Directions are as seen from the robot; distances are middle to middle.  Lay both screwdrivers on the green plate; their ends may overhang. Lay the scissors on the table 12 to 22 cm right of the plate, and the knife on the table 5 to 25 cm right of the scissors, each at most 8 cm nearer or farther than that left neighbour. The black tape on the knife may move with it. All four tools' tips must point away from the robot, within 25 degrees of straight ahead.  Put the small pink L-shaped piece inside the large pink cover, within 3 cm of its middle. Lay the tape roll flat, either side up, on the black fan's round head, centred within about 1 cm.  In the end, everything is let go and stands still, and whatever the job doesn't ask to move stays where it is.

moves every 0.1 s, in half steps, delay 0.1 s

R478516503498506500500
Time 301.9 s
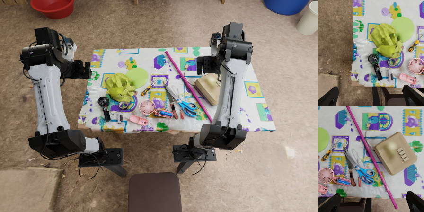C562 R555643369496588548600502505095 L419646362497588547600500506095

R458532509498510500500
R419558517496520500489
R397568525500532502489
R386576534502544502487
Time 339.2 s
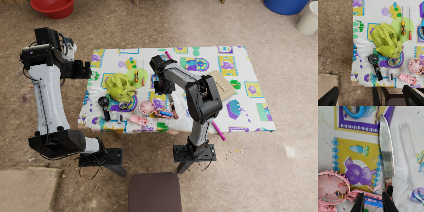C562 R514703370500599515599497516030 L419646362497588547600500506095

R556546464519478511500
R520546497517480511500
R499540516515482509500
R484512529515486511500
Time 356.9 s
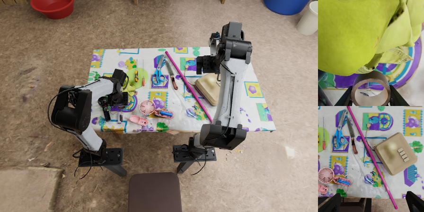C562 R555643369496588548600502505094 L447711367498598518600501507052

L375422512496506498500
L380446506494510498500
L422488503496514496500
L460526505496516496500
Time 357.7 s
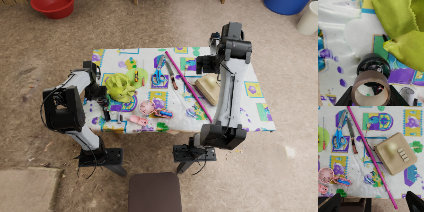C562 R555643369496588548600502505094 L423710369496599513600503507052

L507512514508504495500
L507504514506502496500
L505498512
L507498508
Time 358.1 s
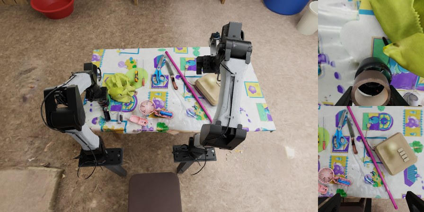C562 R555643369496588548600502505094 L423712370496599515600503506052

L506498506
L506498506
L506498506
L506498506
L506498506
L506498506
L504498506
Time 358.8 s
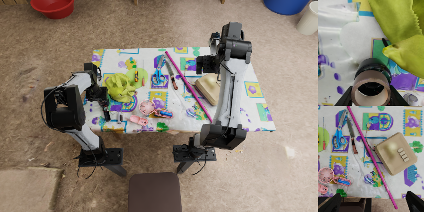C562 R555643369496588548600502505094 L423712370497599515600502506052

L504498506
L502498504
L500496504
L500496502
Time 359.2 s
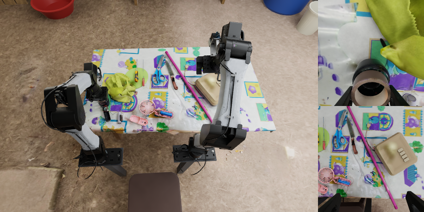C562 R555643369496588548600502505094 L424712370498599515600501505052

L500496502
L500496502
L500496502
L500496502
L500496502
L500496502
L498496502
L498500504500500500490
L498502506
L498500506500500500515
L499500508500500500515
L499498508502500500511
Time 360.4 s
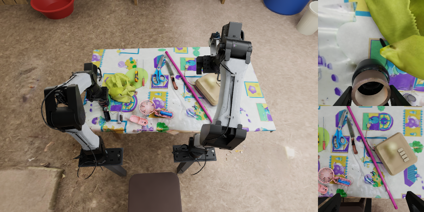C562 R555643369496588548600502505094 L424712370498599515600501505065

L499498508
L498498506
L496498506
L498476502
L498454498
L517414489500514502493
L537382477498528502493
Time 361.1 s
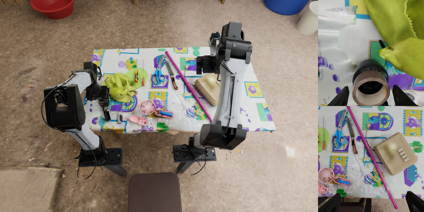C562 R555643369496588548600502505094 L424708371499599515600501504063

L588392470496538502488
L634422463490544503492
L661472455484540503490
L659498457484532505493
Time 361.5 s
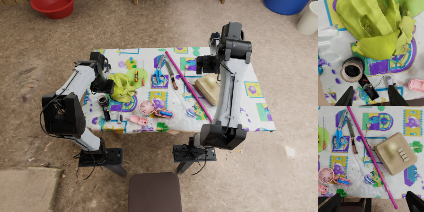C562 R555643369496588548600502505094 L444694369503599516598501478050

L652512470486524505490
L649518482490520507493
L650518490492518507490
L650516492494520506493
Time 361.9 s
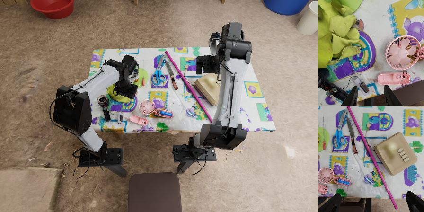C562 R555643369496588548600502505094 L472696364504599509591500459037

L650516494496518506491
L650518492496518506494
L644530490497520508490
L638542491497522508493
